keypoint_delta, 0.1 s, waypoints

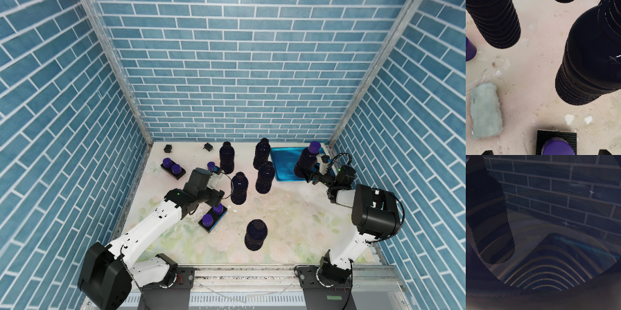R 381 745 568, -57 17 81, 82 1 57, 74. L -61 716 408, 38 73 57, 84 -1 -54, 72. Camera 882, 1 76 65, 100 -2 0

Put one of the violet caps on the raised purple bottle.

R539501568589502570540501495 L460534515506482525491480519
